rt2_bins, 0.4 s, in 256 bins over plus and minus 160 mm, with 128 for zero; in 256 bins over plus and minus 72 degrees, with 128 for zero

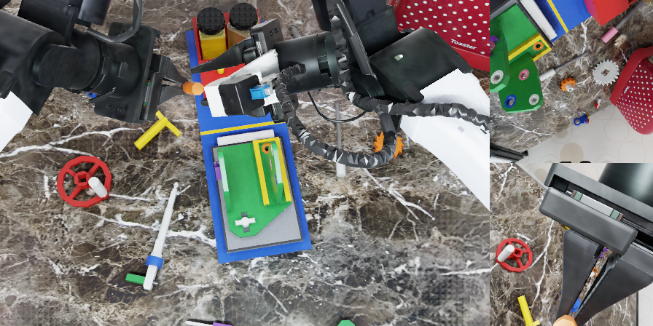R 312 41 292, 2 92 -39, 75 25 61, 35. L 328 83 262, 25 -55 -80, 88 -22 43, 7. Camera 1 -2 853, 36 1 -93, 0 -100 -1

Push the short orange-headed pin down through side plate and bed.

0 128 129 127 128 128 128 161 128 128 128 128 128 128 255
